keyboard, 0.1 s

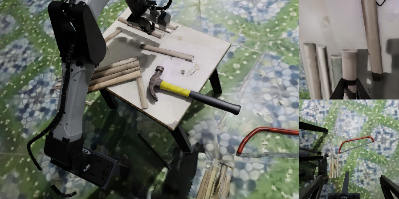R 411 247 75, 17 89 43, 92 1 -38, 93. L -85 502 525, 21 98 -3, -59 10 -80, 21. Camera 547, -16 89 42, 98 17 0

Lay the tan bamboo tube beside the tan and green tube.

L> f6 x21
